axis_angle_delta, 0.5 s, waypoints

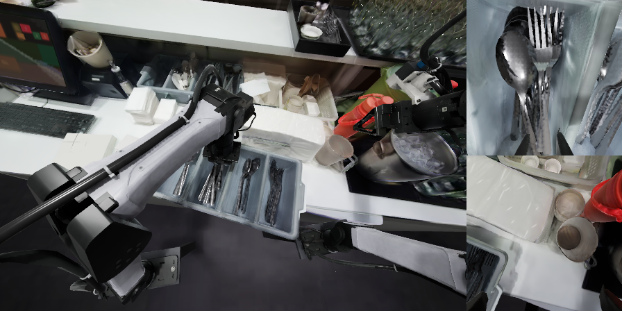R 270 -359 300, 46 -1 -89, -2 -100 1, 92. L 286 41 134, 0 0 -100, -29 -96 0, 20. Camera 84 60 569, 45 -12 -88, -14 -99 7

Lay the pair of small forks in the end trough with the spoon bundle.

right position: 0.0 0.0 0.0; rotation: -0.09 -0.99 0.12 0.1
left position: 0.3 -0.1 -4.2; rotation: 0.66 0.75 -0.01 1.5; gripper: 1.9
